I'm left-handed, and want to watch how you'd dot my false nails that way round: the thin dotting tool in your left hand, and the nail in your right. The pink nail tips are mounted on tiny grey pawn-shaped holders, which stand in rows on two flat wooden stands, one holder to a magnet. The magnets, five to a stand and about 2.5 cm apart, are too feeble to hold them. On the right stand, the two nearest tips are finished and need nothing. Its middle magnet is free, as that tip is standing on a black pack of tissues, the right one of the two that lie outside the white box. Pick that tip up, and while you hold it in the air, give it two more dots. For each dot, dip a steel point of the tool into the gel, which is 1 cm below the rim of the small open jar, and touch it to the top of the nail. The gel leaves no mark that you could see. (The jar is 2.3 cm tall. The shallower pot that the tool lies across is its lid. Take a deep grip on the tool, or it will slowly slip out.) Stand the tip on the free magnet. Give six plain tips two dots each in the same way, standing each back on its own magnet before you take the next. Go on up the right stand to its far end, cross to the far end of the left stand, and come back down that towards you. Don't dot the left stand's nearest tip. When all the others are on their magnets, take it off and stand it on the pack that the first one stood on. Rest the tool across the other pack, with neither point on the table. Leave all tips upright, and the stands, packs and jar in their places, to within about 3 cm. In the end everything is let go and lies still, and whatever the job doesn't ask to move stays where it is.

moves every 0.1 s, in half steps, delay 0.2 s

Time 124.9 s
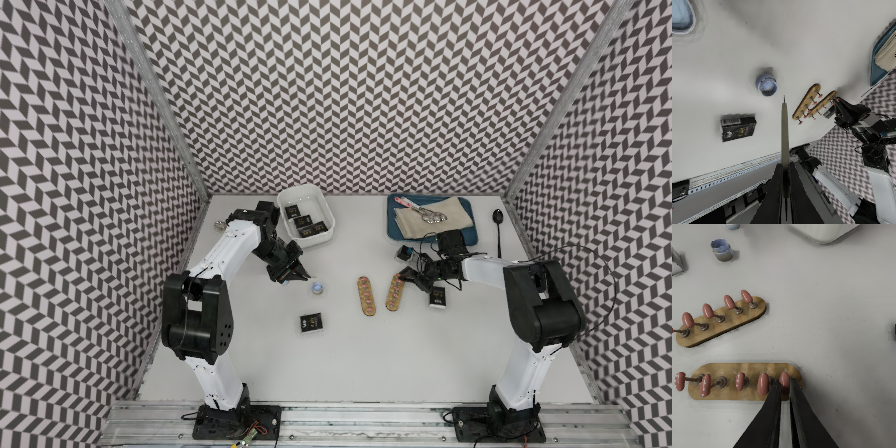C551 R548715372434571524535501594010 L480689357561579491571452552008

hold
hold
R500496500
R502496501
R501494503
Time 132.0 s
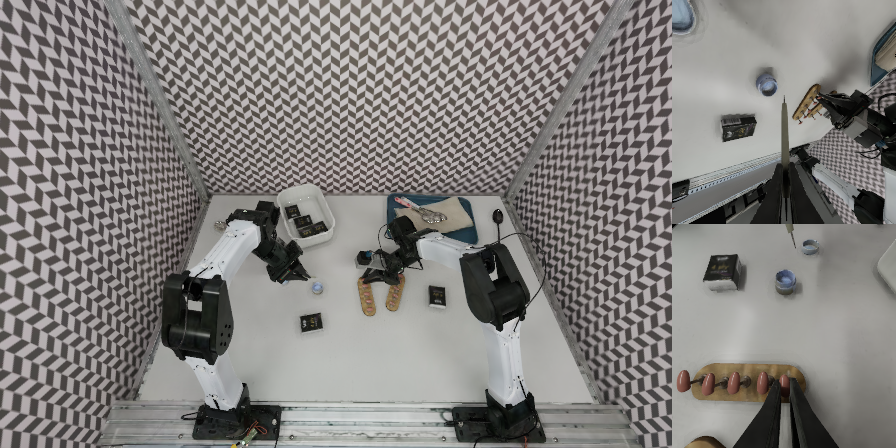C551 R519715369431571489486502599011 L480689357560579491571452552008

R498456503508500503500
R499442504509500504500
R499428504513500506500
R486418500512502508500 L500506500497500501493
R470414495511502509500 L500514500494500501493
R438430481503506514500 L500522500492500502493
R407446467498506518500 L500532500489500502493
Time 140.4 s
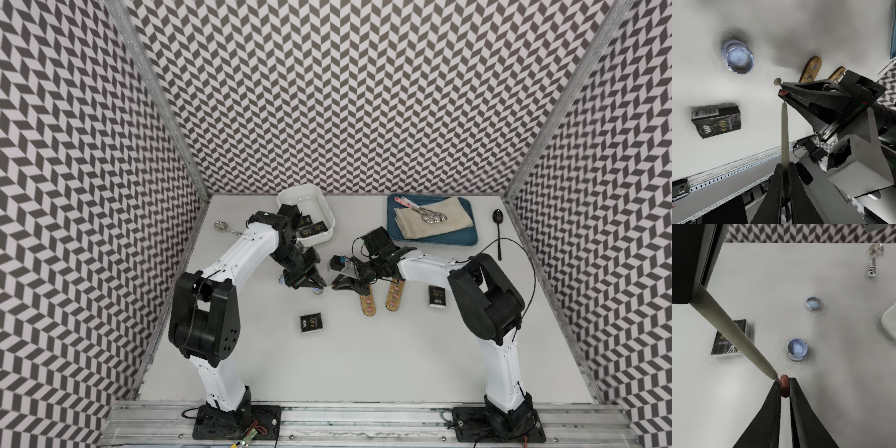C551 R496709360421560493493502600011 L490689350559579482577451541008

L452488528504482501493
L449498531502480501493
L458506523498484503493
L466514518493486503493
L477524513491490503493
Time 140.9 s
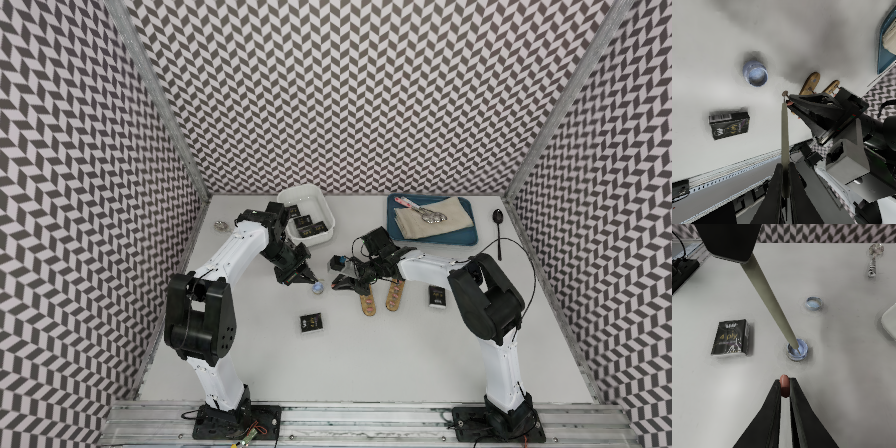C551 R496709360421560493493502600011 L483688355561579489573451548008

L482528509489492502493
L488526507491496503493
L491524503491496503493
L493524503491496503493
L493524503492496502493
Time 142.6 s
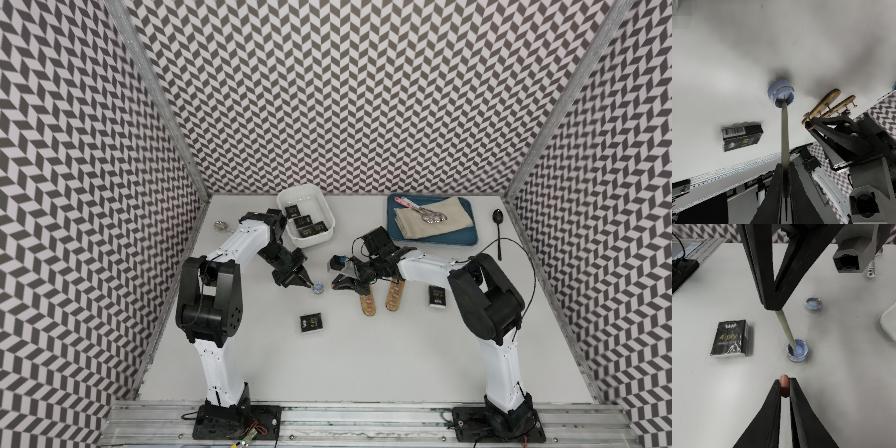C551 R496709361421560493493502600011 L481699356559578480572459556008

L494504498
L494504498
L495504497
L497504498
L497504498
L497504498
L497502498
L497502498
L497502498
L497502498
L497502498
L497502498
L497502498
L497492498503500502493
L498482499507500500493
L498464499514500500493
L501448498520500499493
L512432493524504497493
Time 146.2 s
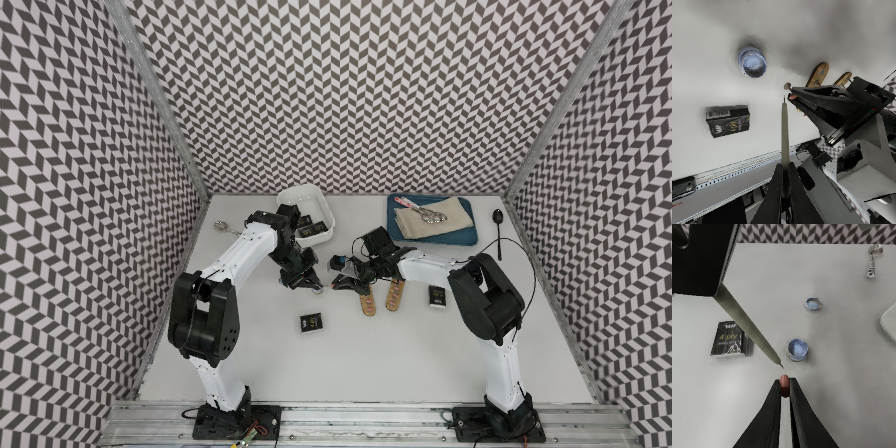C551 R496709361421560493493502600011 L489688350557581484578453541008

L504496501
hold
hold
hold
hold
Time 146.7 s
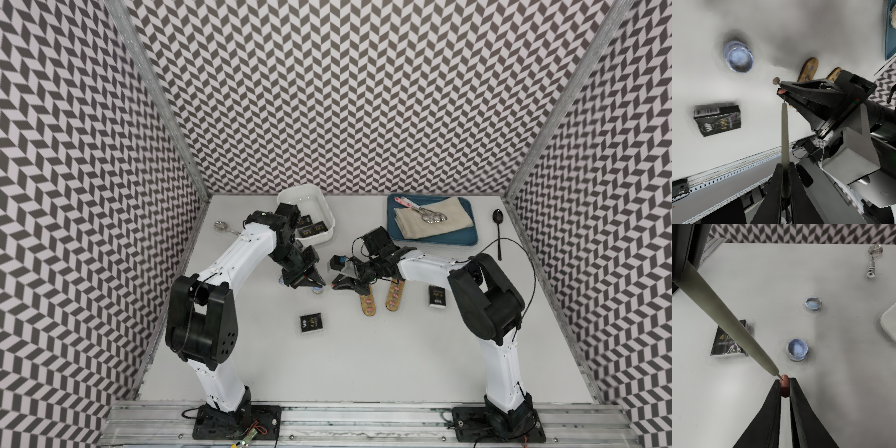C551 R496709361421560493493502600011 L490687350560579484576450541008

L498504503
L498506503
L498510503497500501493
L498512503
L498514503496500502493
L498516503
L498516503
L498516503
L498516503
L498516503
L498514503
L498510503
L497504501
L497504501
L497504501
L497504501
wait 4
L502494497502502501493
L503486495506502499493
R509496501 L498480499506500499493
R519496503 L494474501508498498493
R536482512 L482476509508494498493
R549468516 L473478516508490498493
R572462529502498494500 L461484522506486499493
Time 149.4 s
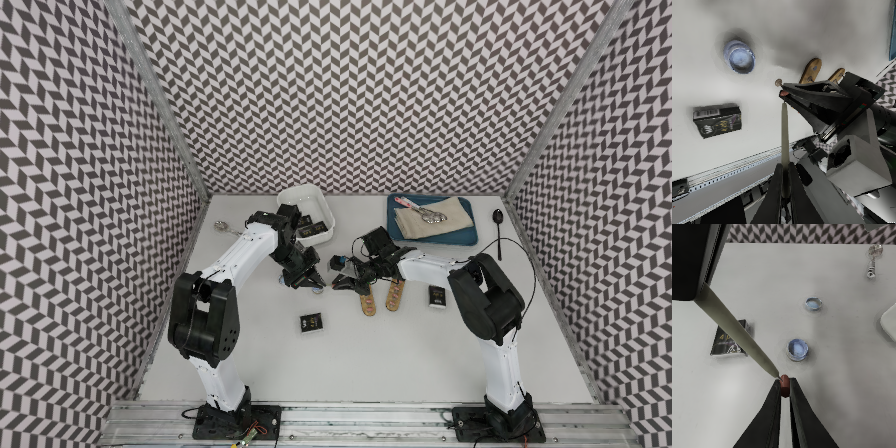C551 R497709361421560493492502600011 L490688351559579483577451542008

R587460536506496487500 L455490525503484499493
R590476531507492483500 L460494521502486501493
R593496519505490477500 L467500517499488502493
R582522504501490477500 L476500511499492502493
R569542498500492478500 L481502507497494501493
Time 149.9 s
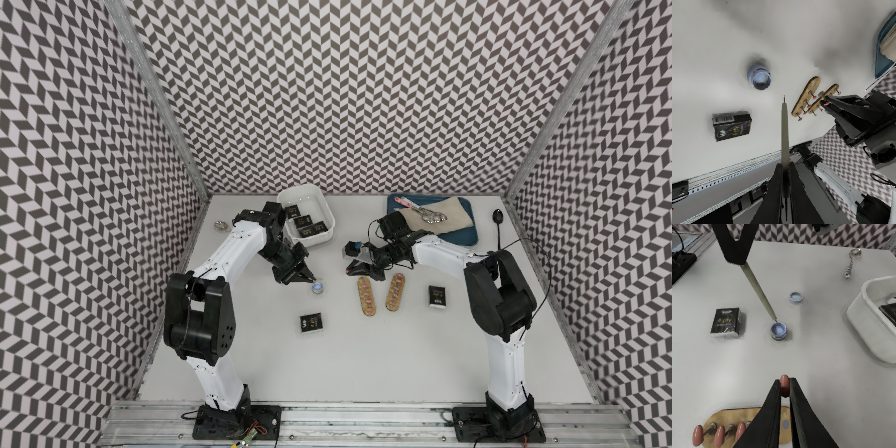C551 R510702370423564496492496600011 L482689356560579490572451549008

R549548492497496483500 L488498504
R533550490496498485500 L492496502
R524546489493500488500 L496494499
R522546488491500489500 L498492499
R522544488491500489500 L498492499
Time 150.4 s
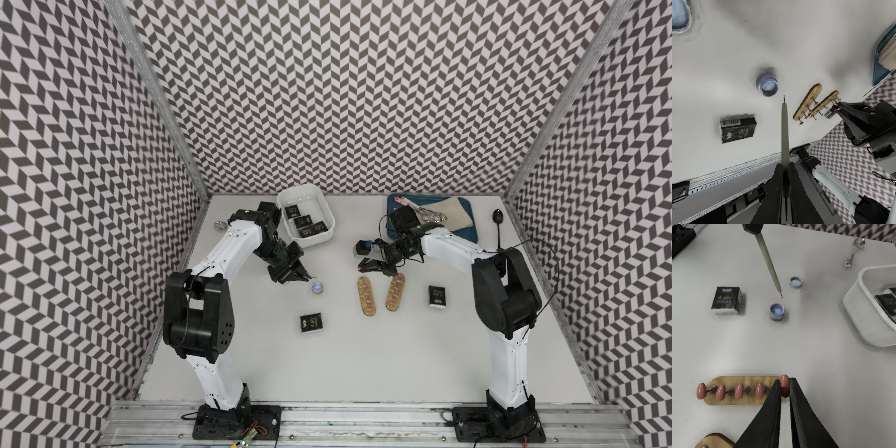C551 R516702371426568496488492599011 L480690357560579490571452552008

R522544488489502491500 L497492498
R522544488488502489500 L497492498
R522544488488502489500 L498492499
R519540489489502491500 L500494500
R516530491493502493500 L500494500
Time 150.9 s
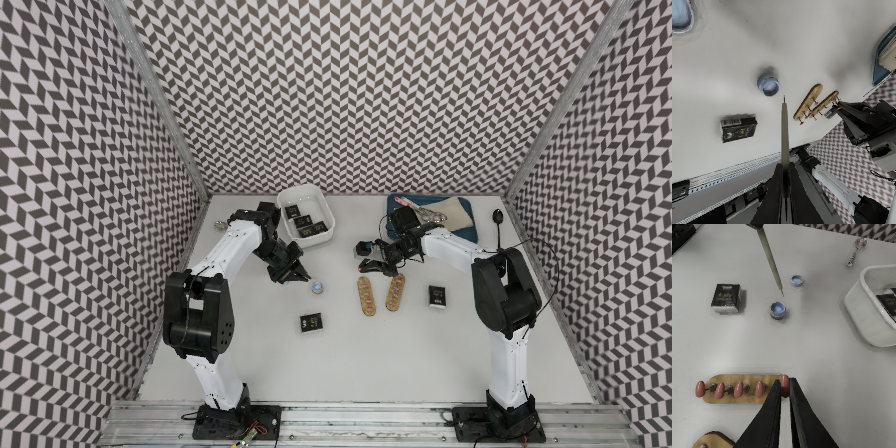C551 R517704371427569495487493599011 L480690356560579490571453552008

R506514494 L501494503
R501502498 L501494503
L501494503
L502496501
hold
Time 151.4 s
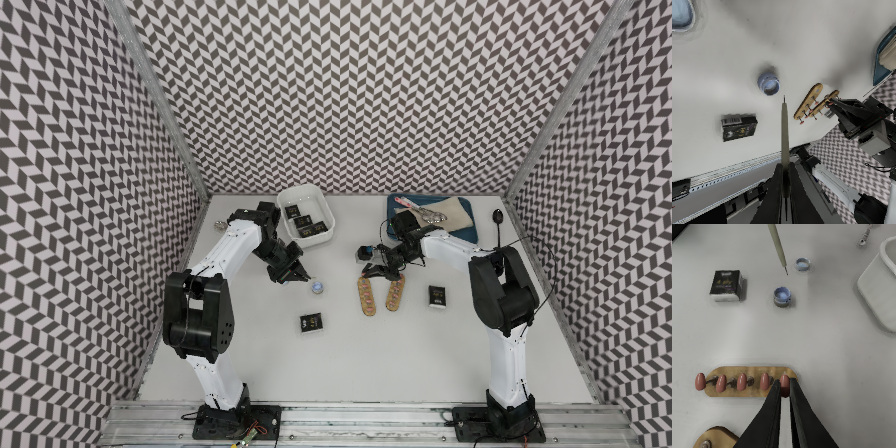C551 R519708370430571493488497599011 L480689356560579490571453552008

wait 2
R499496502
R499496502
R499496502
R499496502
R499502504500500500500
R501506506
R501514506497500501500
R501522506496500499500
R501528506
R501526506496500499500
R500520507
R498518506497500501500
R498516506
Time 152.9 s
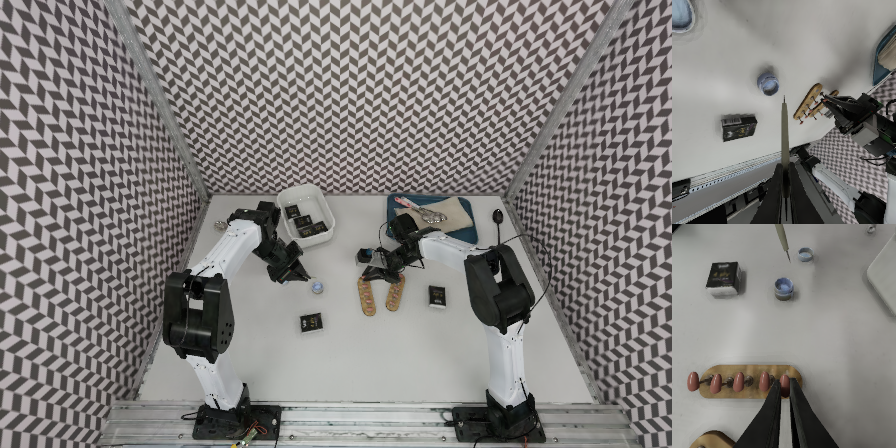C551 R519713369431572491488501599011 L480689356560579490571453552008

R499514504
R499510504497500501500
R499508504
R499508504
R499506504
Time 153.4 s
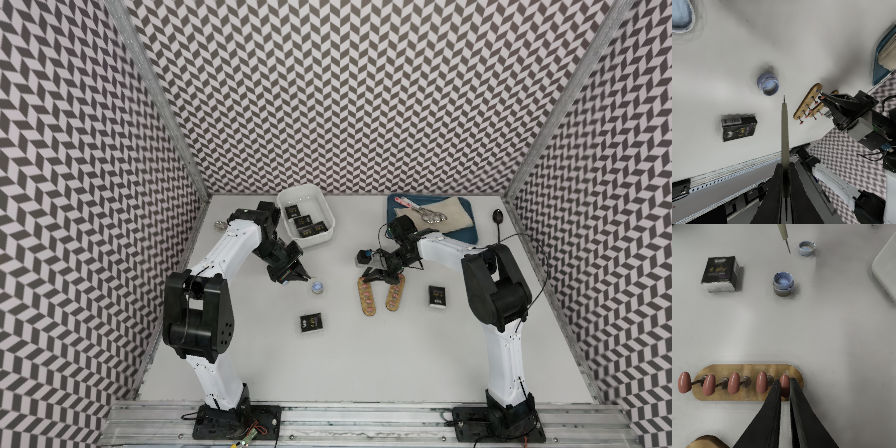C551 R519715369431572491488501599011 L480689356560579490571452552008

R499502504
R499502504
R499500504
hold
hold
hold
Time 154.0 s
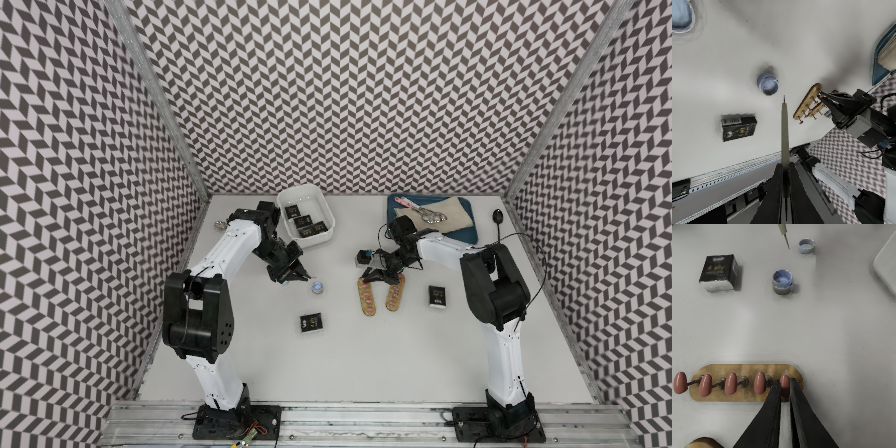C551 R519715370431572490488502599011 L480689356560579490571452552008

hold
hold
R500500500500500500514
R500500500500500500507
hold
hold
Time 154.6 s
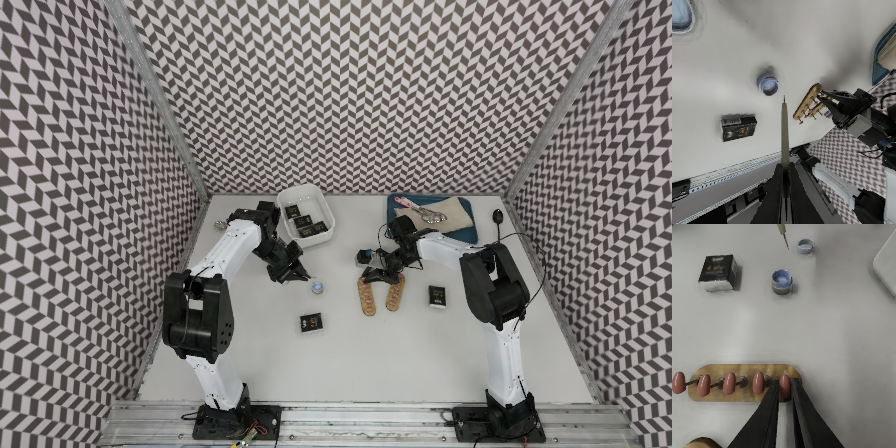C551 R519716370431572490488502599021 L480689357560579490571452552008

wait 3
R499488502
R499480502504500501500
R498466503508500503500
R498452503509500504500
R499438502511500505500
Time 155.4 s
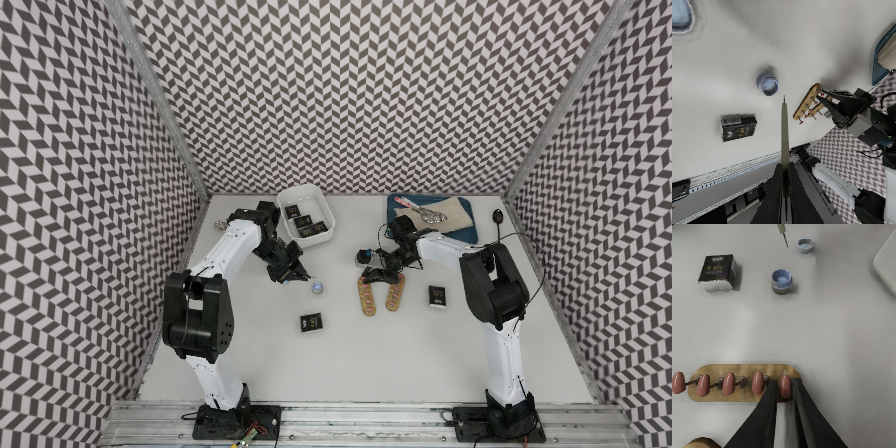C551 R519716370431572490488502599018 L480689357560579490571452552008

R498424503516500506500
R498426503516500506500
R498436503514500504500
R501454491508500503500
R502466479
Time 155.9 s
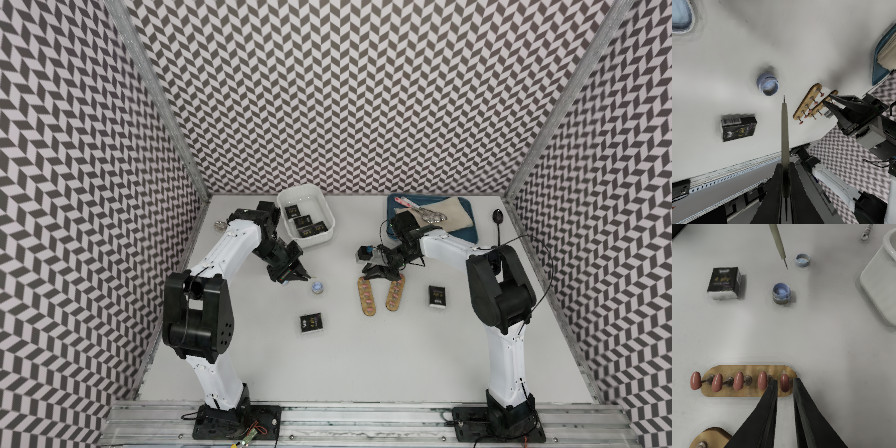C551 R519708370430571493488498599018 L480689357560579490571452552008

R503472471503500502504
R503478463502500501500
R500490471
R497498479
R494500487
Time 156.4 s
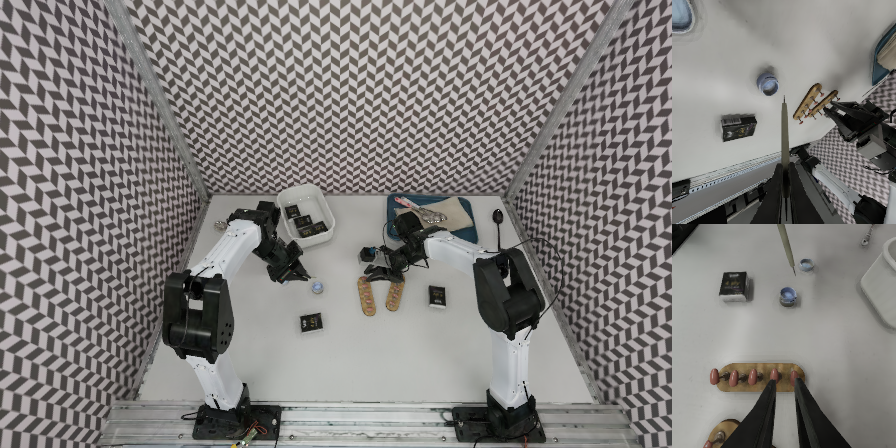C551 R521707366430571492488499599021 L480689357560579490571452552008

R491496492
R489488498506502502500
R491486496
R492486494
R493486493
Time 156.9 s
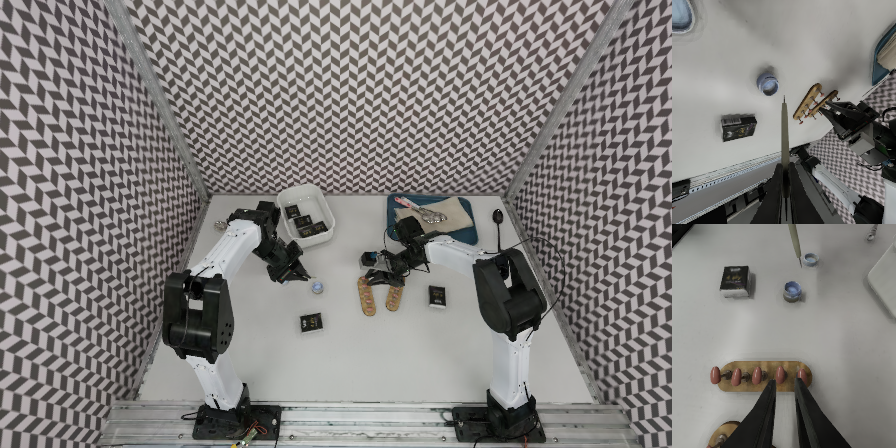C551 R521710366430571493488498599021 L480689357560579490571452552008

R491486492
R491486492
R494486494
R496488499
R501492503
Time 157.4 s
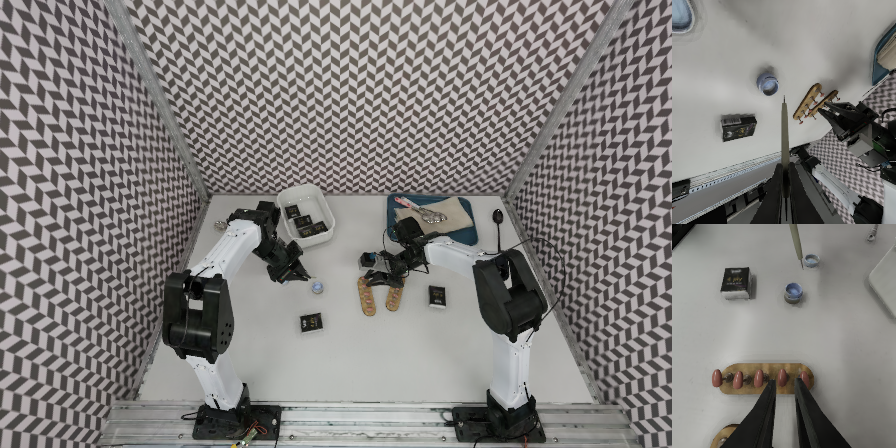C551 R520709364430571493488498599021 L480689357560579490571452552008

hold
R501504498
hold
hold
hold
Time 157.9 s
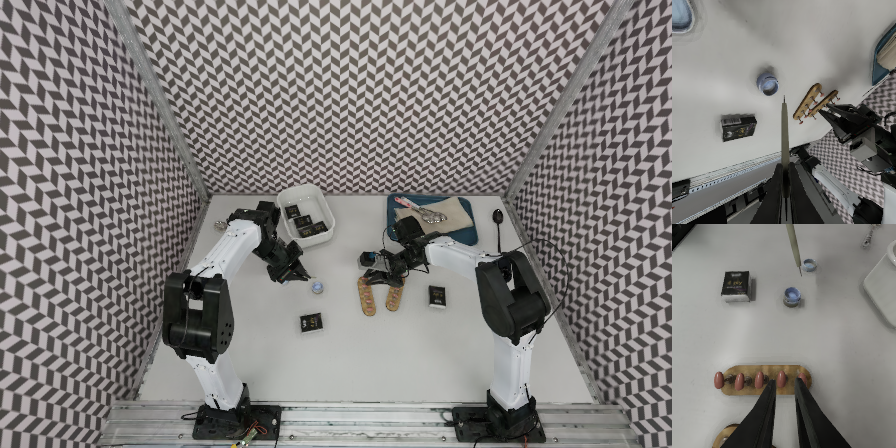C551 R520708365430571495489497599021 L480689357560579490571452552008

hold
R498504499
R495508497497500501500
R495516497
R495522497494500498500
R498530496494500498500
R499534497492500497500
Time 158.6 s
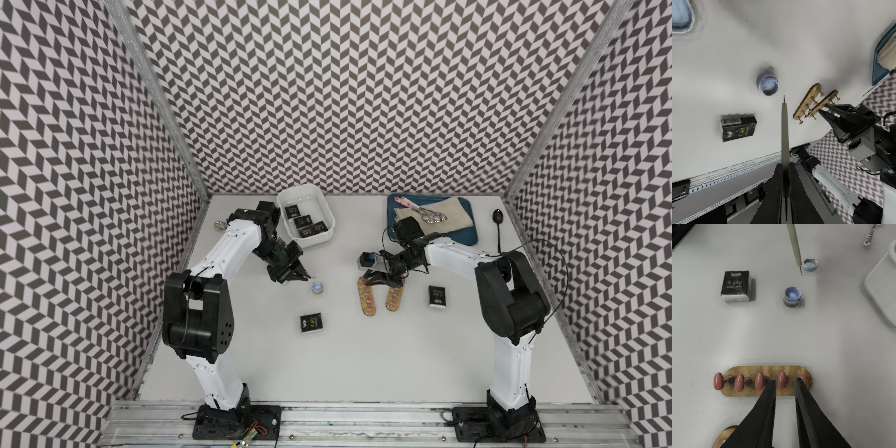C551 R520708364429571495489497599021 L480689357560579490571452552008

R499540497491498496500
R501546496491498496500
R501546496491498496500
R501538496492498497500
R499532497492498497500
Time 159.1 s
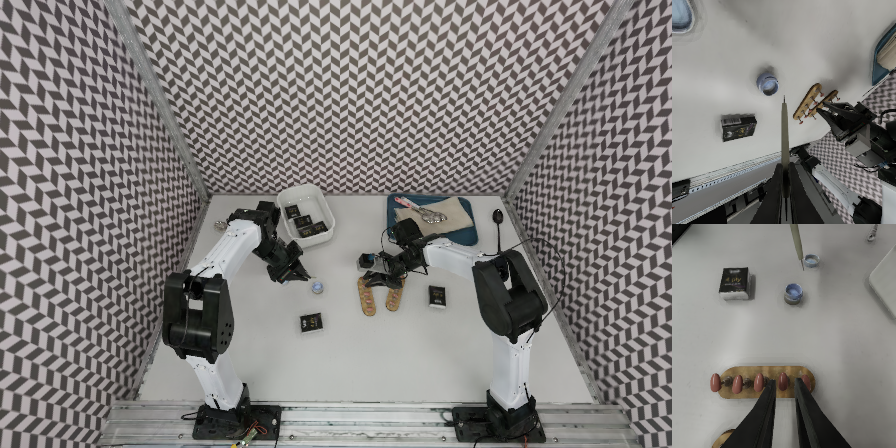C551 R520711364430571493489499599021 L480689357560579490571452552008

R499532497492498497500
R499530497494498498500
R499526497494498498500
R498524499
R499524497
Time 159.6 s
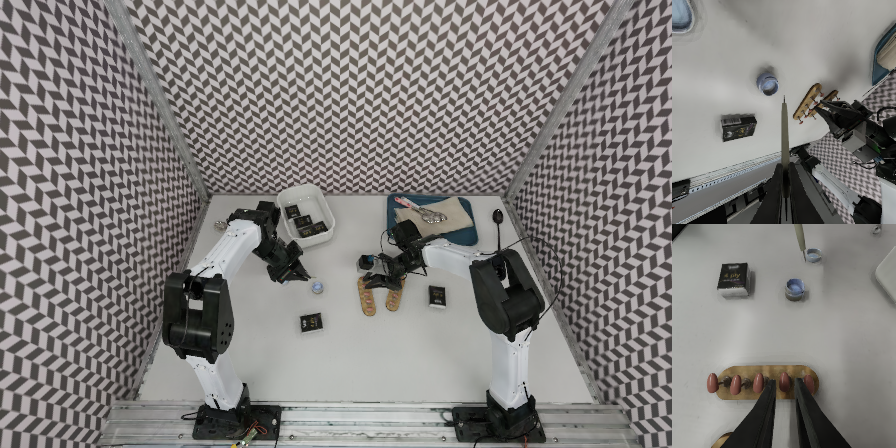C551 R520712364430571493489500599021 L480689357560579490571452552008

R498520499
R499508502
R498498503
R498494503
R499496502
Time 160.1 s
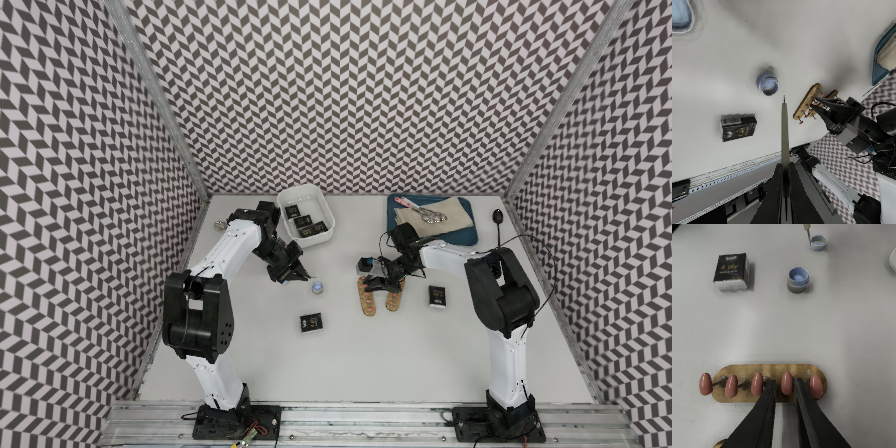C551 R520716364431572491489503599021 L480689357560579490571452552008

hold
hold
hold
hold
R499500497500500500495
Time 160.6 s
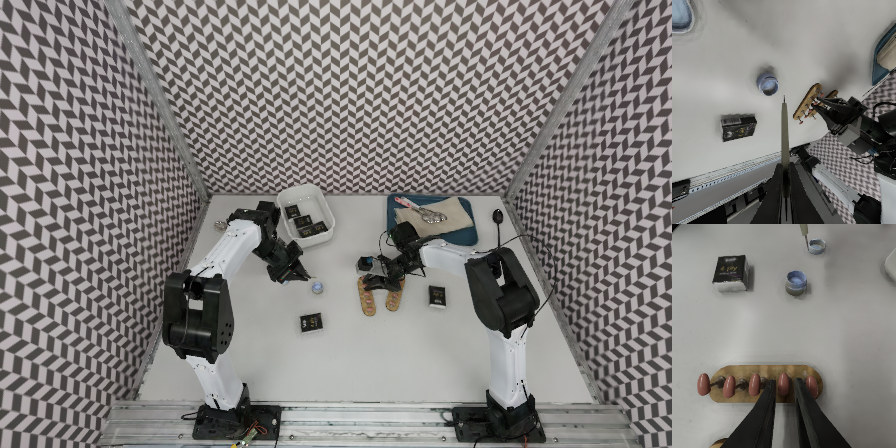C551 R520715364431572491489502599021 L480689357560579490571452552008

R501500498500502500495
R500500500500502500494
R500500500500502500494
R501500498500500500494
R500500500500500500495
R500500500500500500495
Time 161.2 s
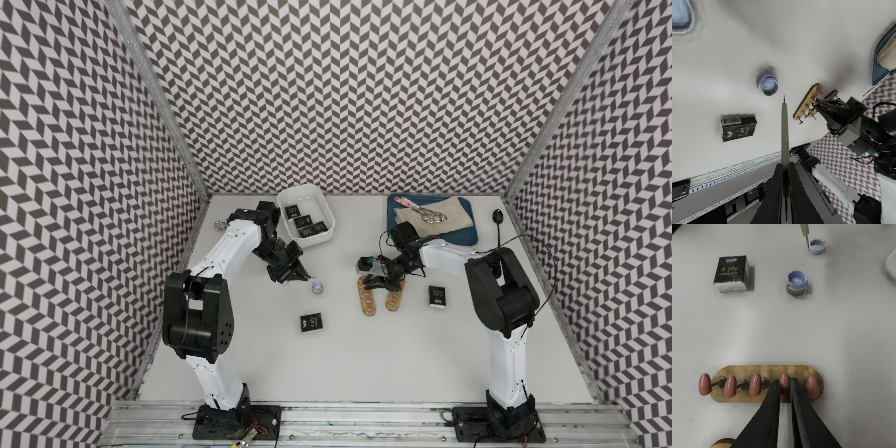C551 R520715364431572491489502599011 L480689357560579490571452552008

R500500500500500500495
R500500500500500500495
R500500500500500500507
R500492500
R500484500503500502500
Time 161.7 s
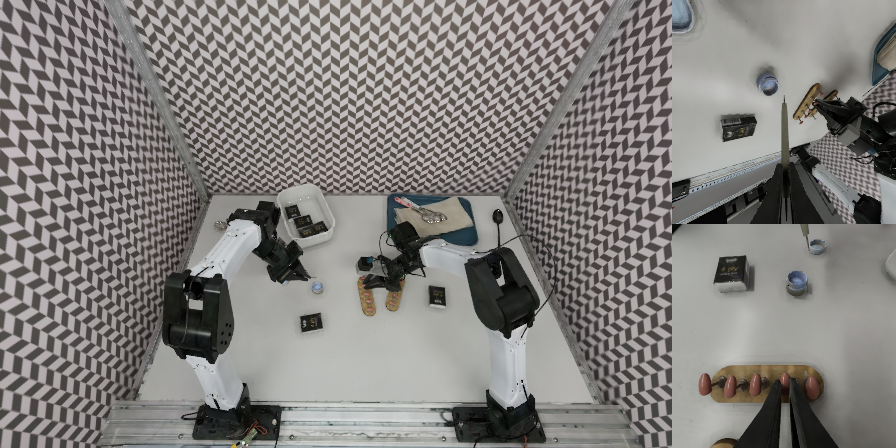C551 R520715364431572491489502599010 L480689357560579490571452552008

R500470500506500502500
R499458502508500503500
R499444502511500505500
R499432502513500506500
R485430497508502506500 L500506500
R472438491503502507500 L499512502497500501493
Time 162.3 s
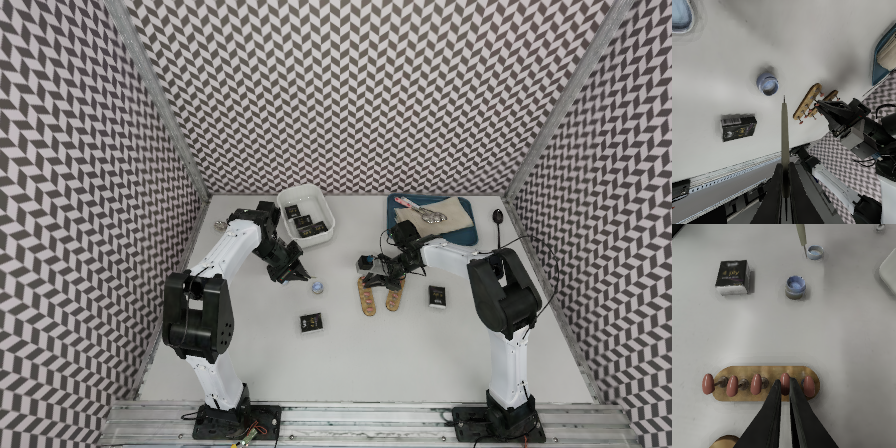C551 R520711365430571493489498599010 L480689357560579490571452552008

R441454485497504512500 L499522502492500502493
R410462484494504516500 L500532500489500502493
R398466490494506520500 L500542500484500502493
R398474495494508520500 L500550500482500502493
R417494505495510518500 L499550497482500502493
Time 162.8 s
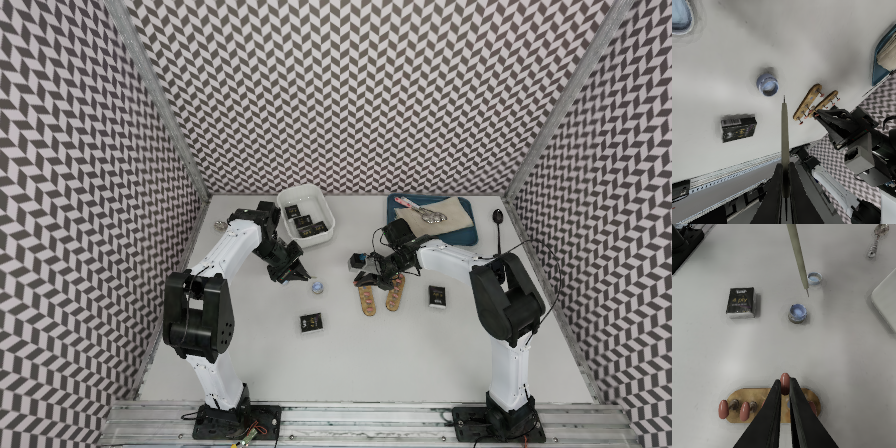C551 R509706360426567491488500599010 L480690357560579489571453552008

R435516512496510514500 L499544497483500503493
R460522514498508511500 L499538497486500503493
R477520513500506507500 L499534497487500501493
R488510511501504506500 L499532497489500502493
R493506507 L499532497489500502493
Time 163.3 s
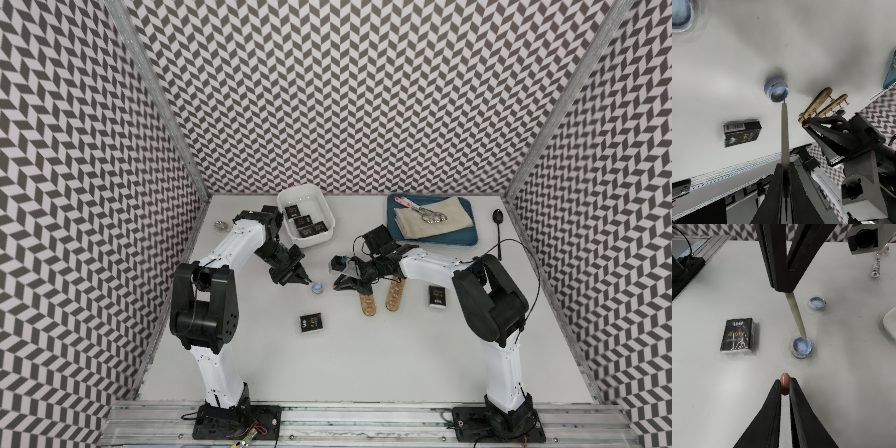C551 R497708360422561492491502600010 L480695357559579484572457555008

R495506504 L499528497489500502493
R496508502 L498526496489500502493
R497510501 L498522496492500502493
R497510501 L499520497492500502493
R498508499 L499520497492500502493
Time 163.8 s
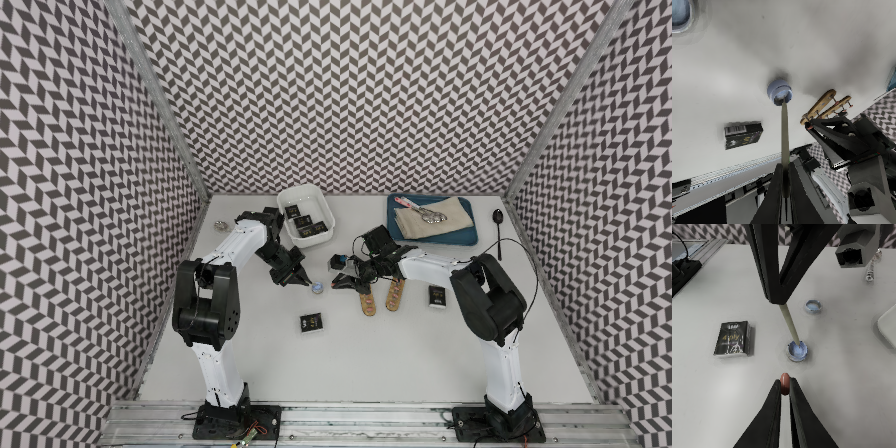C551 R497707361420560493492501600010 L480697357559579483572458556008

R498504499 L498520496492500502493
L499516497494500501493
L499510497
L499506497
L499504497
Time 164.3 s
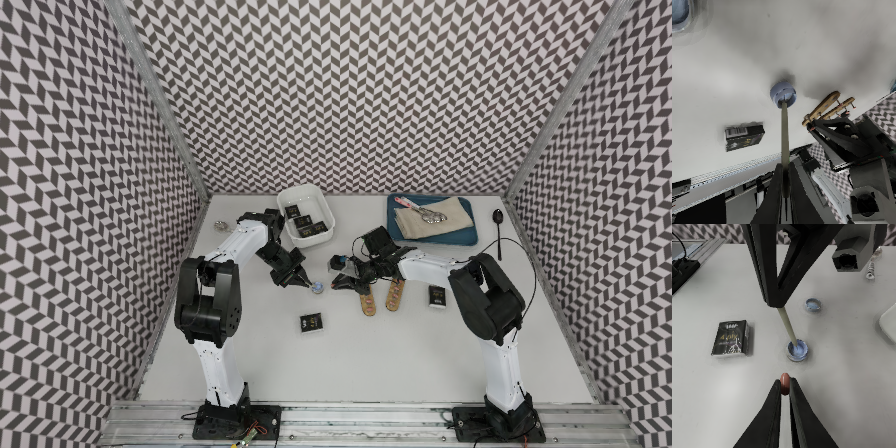C551 R496708361420560493493502600010 L480699357559578481572460557008

L499504497
L499504497
L499504497
L499504497
L498504499
L497504498
L497504498
L497504498
L498492499502500501493
L498482499506500502493
L498464499512500501493
L501448498518500498493
L508432496524504497493
L517418492529506495493
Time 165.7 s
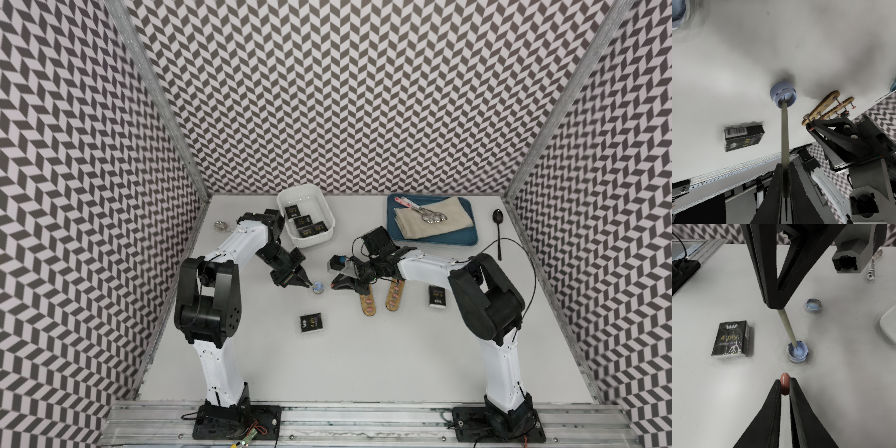C551 R496708361420560493492502600010 L480698356559578481572459557008

L530422487527512496493
L543432478525516495493
L544452477517516497493
L539462480512514496493
L529472485509510497493
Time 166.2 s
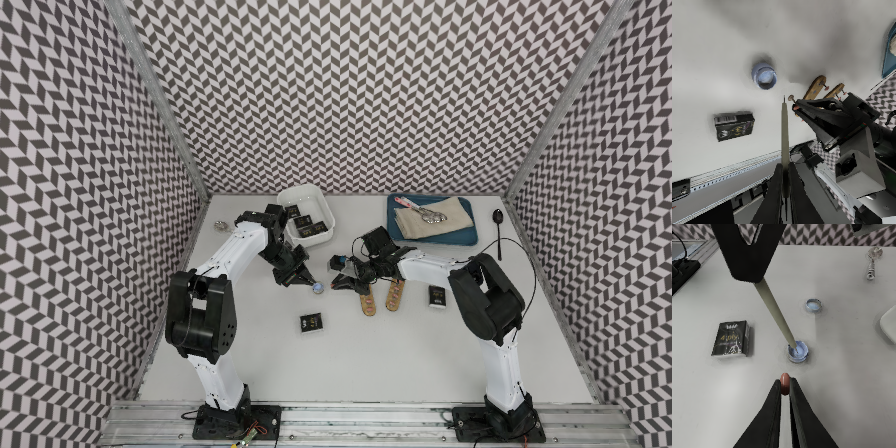C551 R496708361420560493492502600010 L485690353560579486575452547008

L521476490507508497493
L515478496507504497493
L508478498507502497493
L506478502507502497493
L506478502507502497493
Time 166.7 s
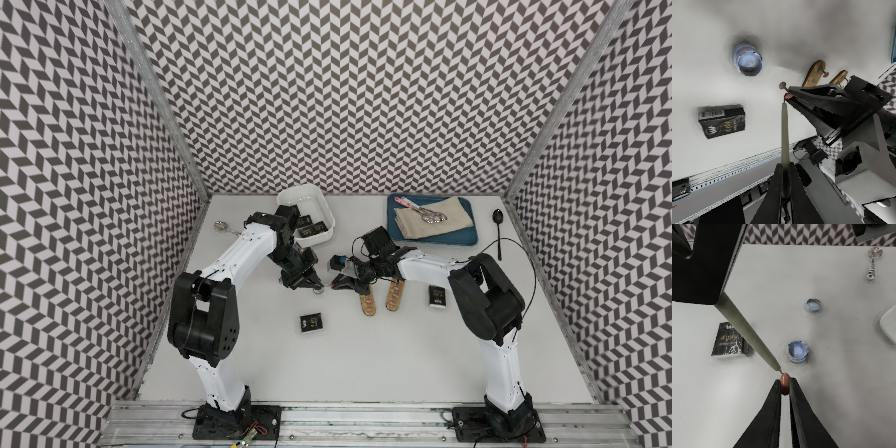C551 R496708361420560493492502600010 L489690350559579483577452543008

L506478502507502497493
L506478502507502497493
L504480501507502497493
L503480502507500497493
L502480504507500497493
L502482504506500499493
L503488507
L502496501
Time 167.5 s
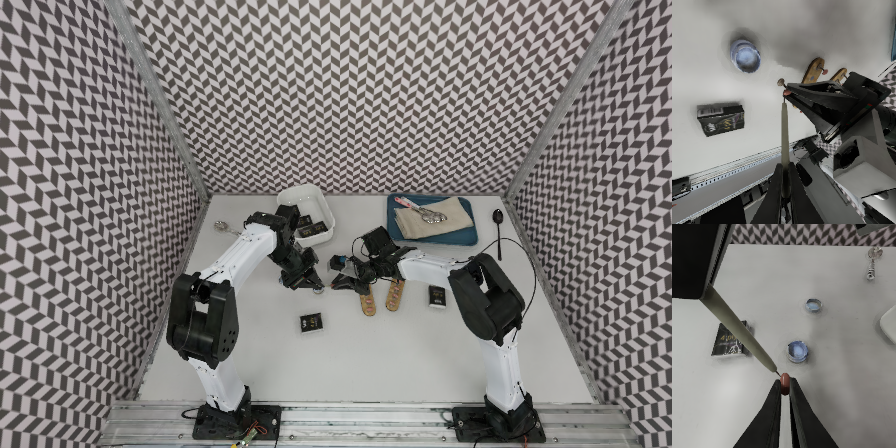C551 R496708361420560493492502600010 L489688350559579484577451542008

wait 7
L501506498
L501508498
L501512498497500501493
L500514500494500501493
L500516500
L500516500
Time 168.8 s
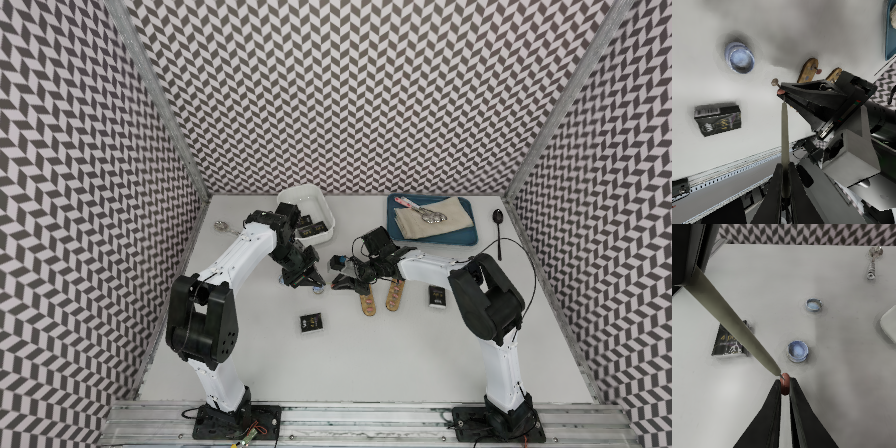C551 R496708360420560493492502600010 L490687350559579484577451541008

L500516500
L500516500
L500516500
L500516500
L502516501
L501514503
L501512503
L501506503
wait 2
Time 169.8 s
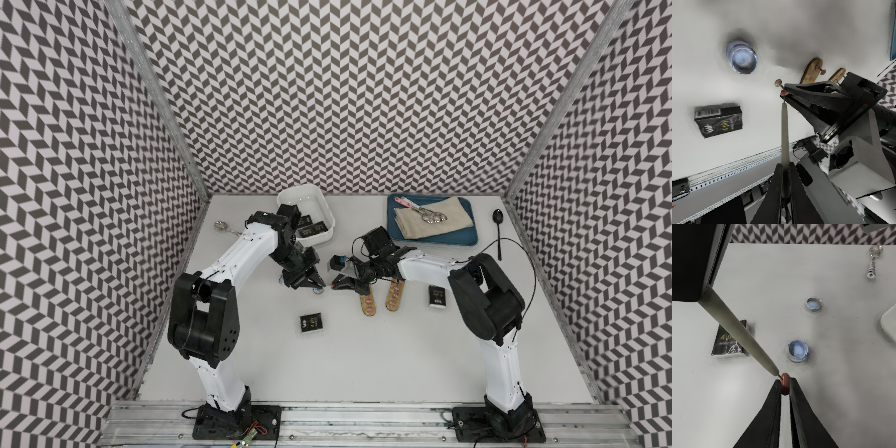C551 R496709360421560493493502600010 L490689350559579483577452542008

L503492499503502499493
L505484496506502499493
L498478499508500498493
L493472503509498497493
L477474513508492498493
L464478522508488498493
L455486528506484499493
L450494529502482501493
L458502523499486502493
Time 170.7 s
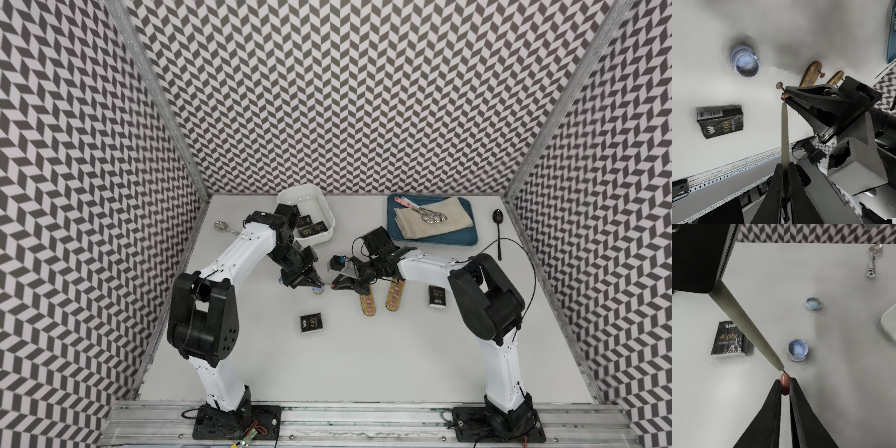C551 R496709361421561493493502600010 L487689353560579486575451545008

L466510518496488502493
L478518512493492503493
L484524509491496503493
L489526505491498503493
L492526504491498503493
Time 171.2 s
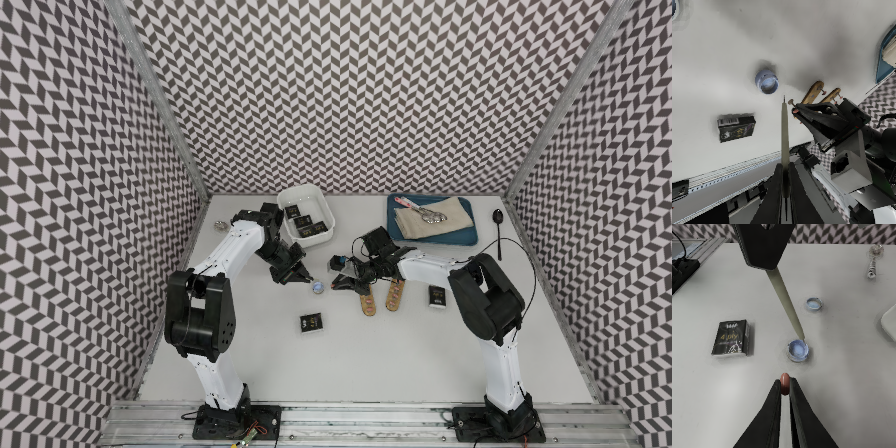C551 R496709360421560493493502600010 L481692356560579487572454552008

L492522504492498502493
L493522503493498503493
L493518503493498503493
L494514501493498503493
L493512500494498501493
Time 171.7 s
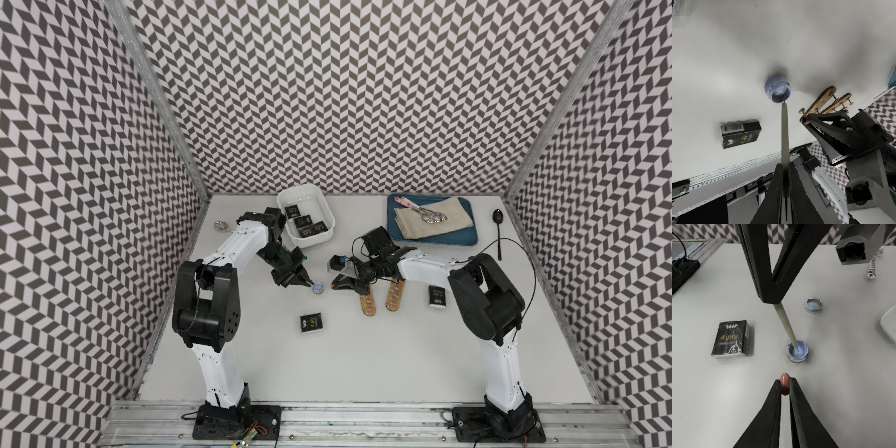C551 R496709360420560493493502600010 L481697356559578482572458555008

L493508500496498502493
L493504500
L493504500
L493504500
L493504500
L493504500
L493504500
L493504500
L496504499
L496504499
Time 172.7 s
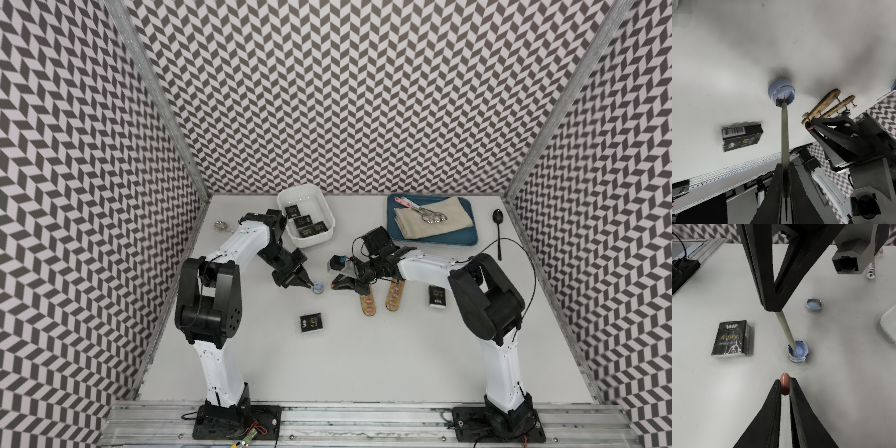C551 R496709360420560493493502600010 L481699356560578481572459556008

L497502498
L497502498
L497502498
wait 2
L498492499502500501493
L497482501504500501493
L500464500513502499493
L501446498518502498493
L509430494524504497493
L519418489528508494493
L537420481525512490493
L549428473522516488493
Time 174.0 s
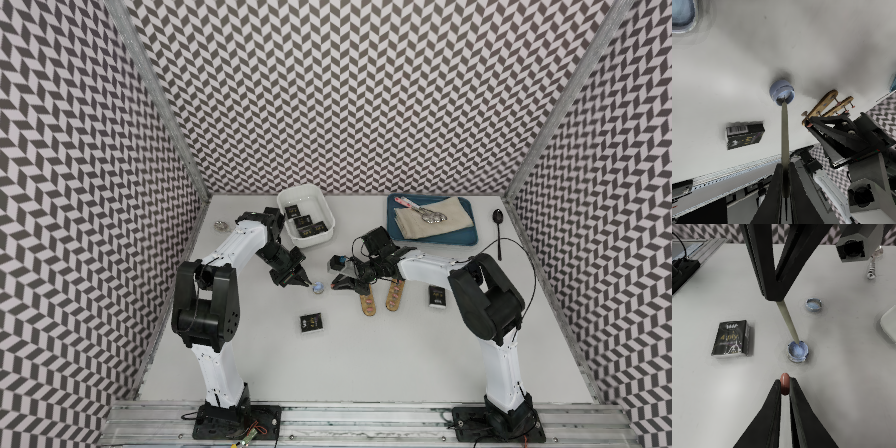C551 R496709360420560493493502600010 L480695356558580486573457554008

L554446469517520489493
L551458469511518491493
L542468477508514491493
L534472482507512490493
L525474488506508492493
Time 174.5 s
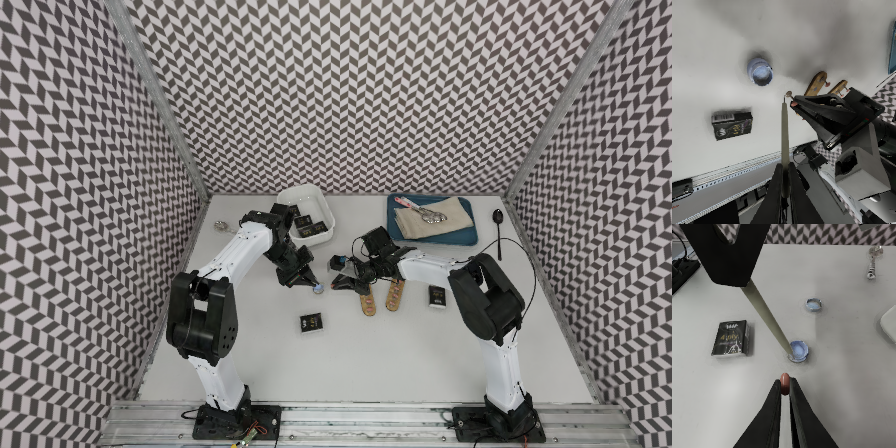C551 R496709360420560493493502600010 L487690352557581485577454545008

L520474492506506492493
L516474494506506492493
L516474494507504490493
L518474495507504490493
L517474497507504490493
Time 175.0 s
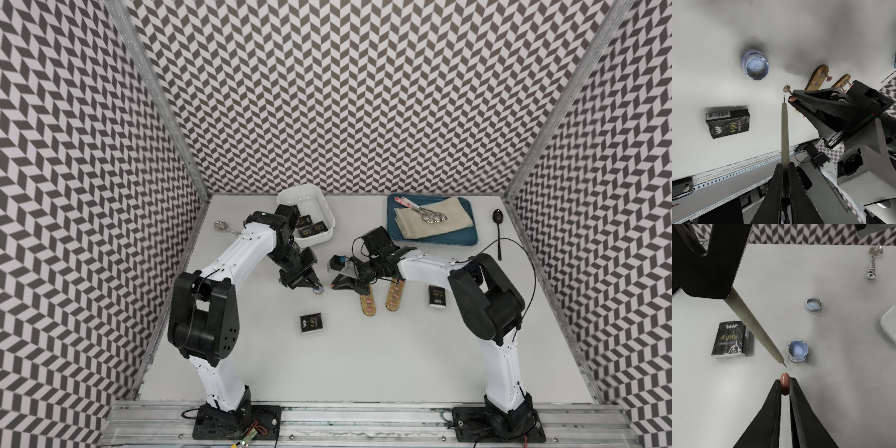C551 R496709360420560493493502600010 L488690351556581484578455544008

L517474497507504490493
L513476499507504490493
L510478499507502493493
L506486502506502494493
L505492503
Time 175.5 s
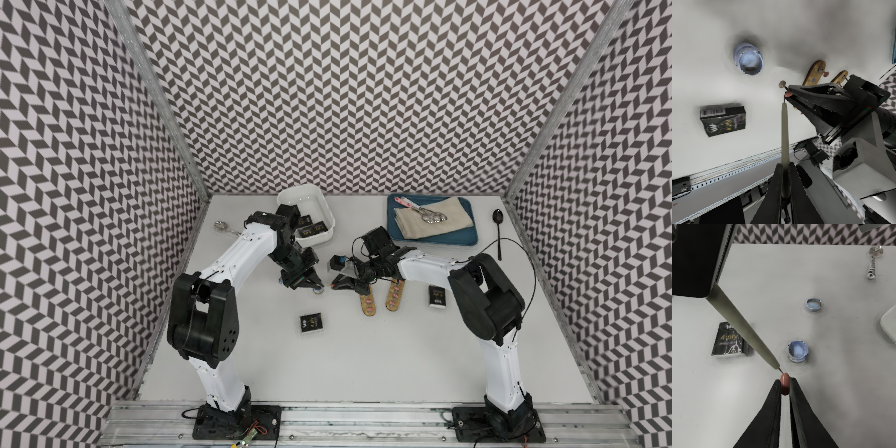C551 R496708360420560493493502600010 L489688350558580484577452543008

L502498504
L501502503
L501502503
hold
hold
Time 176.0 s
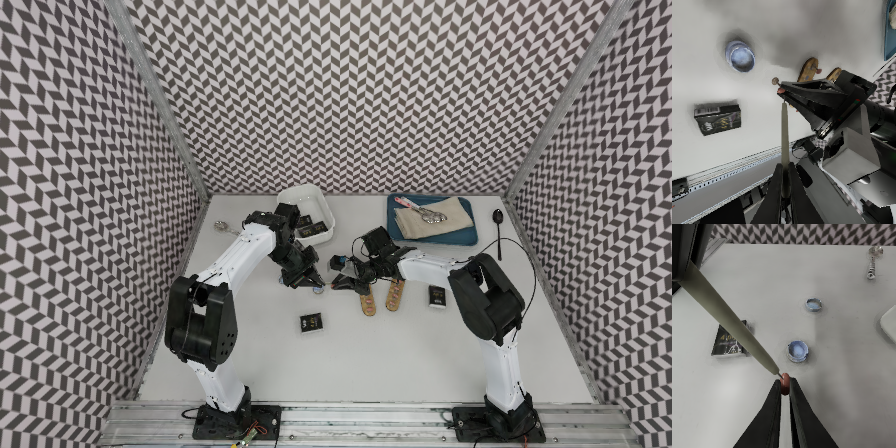C551 R496708360420560493493502600010 L490687350560579485576450541008

hold
L500506500499500502493
L500508500496500502493
L500512500
L499514502493500503493
L499516502493500503493
L499518502493500503493
L499518502493500503493
L500516500493500503493
L499514502493500503493
L500514500493500503493
